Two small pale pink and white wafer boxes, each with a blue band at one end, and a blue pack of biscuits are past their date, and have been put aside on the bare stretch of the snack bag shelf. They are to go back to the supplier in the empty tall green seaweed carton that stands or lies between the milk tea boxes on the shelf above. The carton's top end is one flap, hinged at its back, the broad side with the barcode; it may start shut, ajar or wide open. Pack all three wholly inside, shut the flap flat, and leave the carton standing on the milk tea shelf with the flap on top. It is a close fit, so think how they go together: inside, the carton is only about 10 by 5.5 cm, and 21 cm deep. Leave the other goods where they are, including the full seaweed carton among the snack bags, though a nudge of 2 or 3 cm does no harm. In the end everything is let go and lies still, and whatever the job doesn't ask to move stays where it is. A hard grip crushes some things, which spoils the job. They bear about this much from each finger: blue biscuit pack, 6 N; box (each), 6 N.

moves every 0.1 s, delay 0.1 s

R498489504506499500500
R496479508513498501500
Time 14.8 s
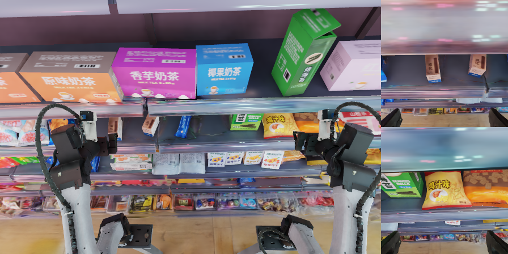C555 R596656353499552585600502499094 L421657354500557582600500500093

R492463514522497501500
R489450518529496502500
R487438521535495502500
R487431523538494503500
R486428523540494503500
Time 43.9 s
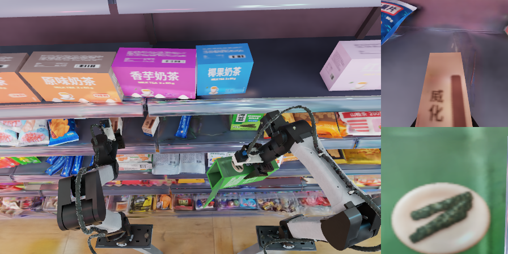C555 R541680327438578488475494597070 L411698386485532594599501515038

L502483487
L502493490
L501503492497500499500
L500505494497500499500
L500504495
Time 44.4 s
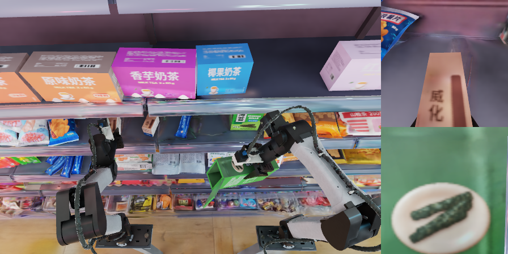C555 R541680327438578488475494597070 L412694385485532594599501515038

L500502496
L500501496
L500501496
L500500497
L500502497
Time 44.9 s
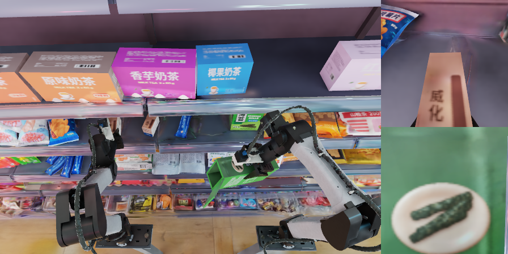C555 R541680327438578488475494597070 L412694384485532594599501515038

L500504498
L500503498
hold
hold
hold
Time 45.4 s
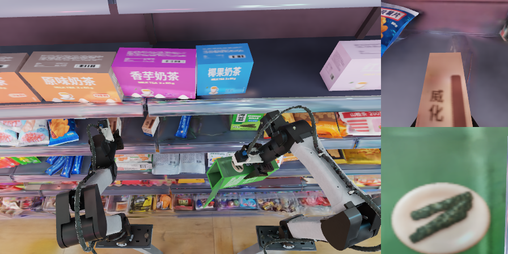C555 R541680327438578488475494597070 L412695383485533593599501515038

hold
L508498488500504501500
L517496476499507501500
L532491462498515502500
L544488457497522503500
L556491455494529504500
L564498454491533505500
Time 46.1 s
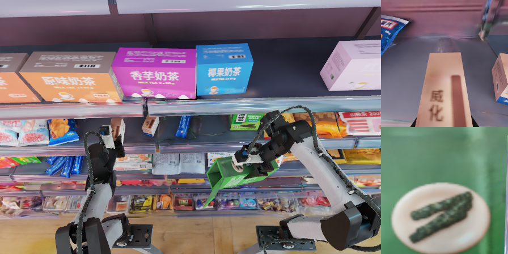C555 R541680327438578488475494597070 L422686370500528596600504499038

L568504452487536505500
L570506450486537505500
L570501449487537505500
L569494448489537505500
L568492447489536505500
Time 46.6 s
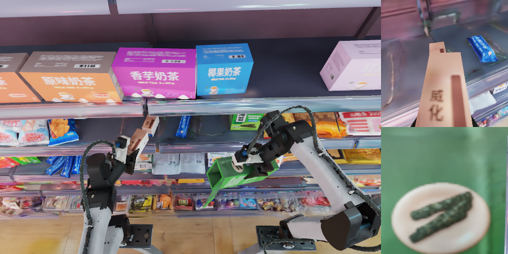C555 R541680327438578488475494597070 L448681351539535585589509456038

L565491446490535506500
L562492445490534506500
L559490446491533507500
L555488449492531507500
L553487452493529507500
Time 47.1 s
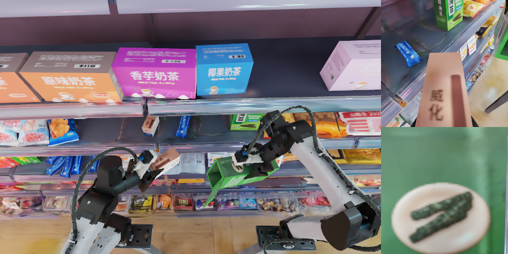C555 R541680327438578488475494597070 L478675325575545548550508414038

L548491463494523507500
L545493471495518506500
L537495487497509504500
L531495498499504502500
L522493507
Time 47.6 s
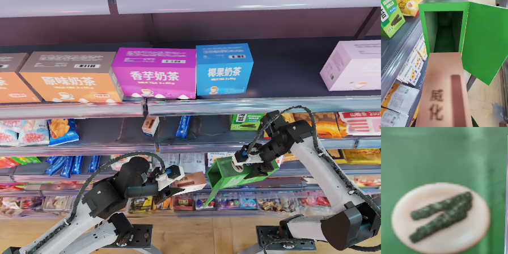C555 R541680327438578488475494597070 L493676313580555524525505403038

L517489510503498498500
L512486509503497497500
L509484506503498496500
L507484506503498496500
L506485505503499496500
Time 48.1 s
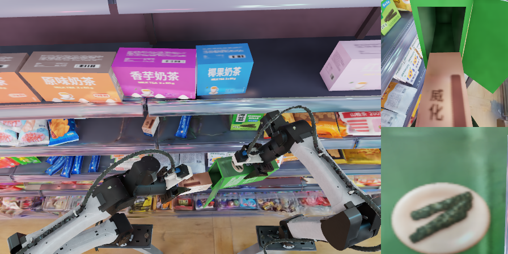C555 R541680327438578488475494597070 L496677315579556525527504404038

L506486504503499497500
L506486504503499497500
L505488503503500497500
L503493503
L501499501
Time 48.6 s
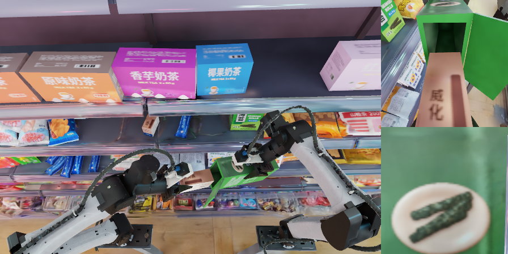C555 R541680327438578488475494597070 L497674316580553527528506404038

hold
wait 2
L503500501
L506500502
L506499502
L507497501
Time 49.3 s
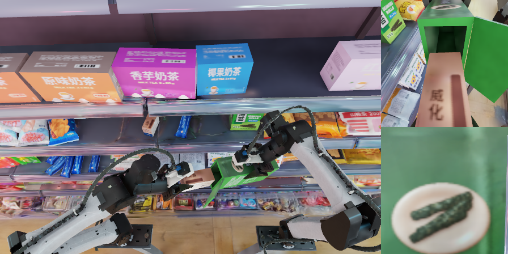C555 R541680327438578488475494597070 L498673316580553527528507404038

L508498502
L507498501
L508497502
L508498503
L507498502
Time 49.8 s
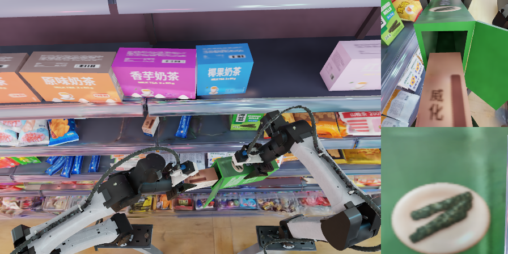C555 R541680327438578488475494597070 L502674317580554526527507404038

L507500502
L508500502
L507501502
L508501503500500498500
L508501503
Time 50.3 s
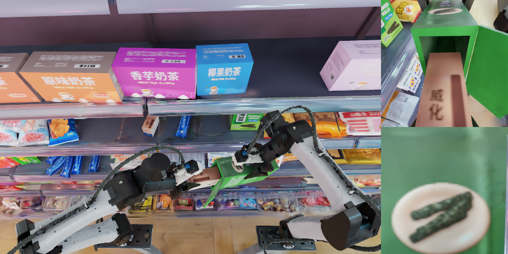C555 R541680327438578488475494597070 L504674318580553527527507404038

L507502502
L507505501
L507506500500501499500
L507507501
L507508501
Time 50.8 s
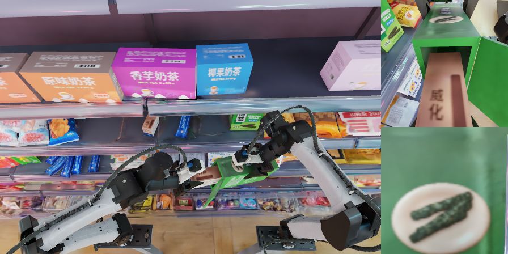C555 R541680327438578488475494597070 L507673319582551527527507404038

L507511501
L506511500499501500500
L506511501
L506512500
L506513500
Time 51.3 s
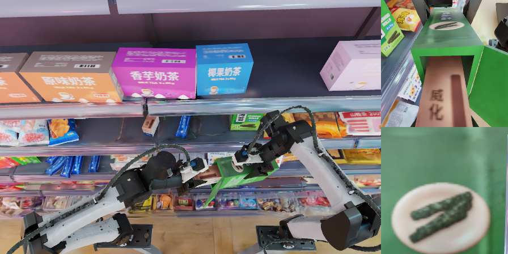C555 R541680327438578488475494597070 L510673320583549527527508404038

L506513499498501501500
L506513500
L505513500
L506513500499501501500
L506513499499502500500
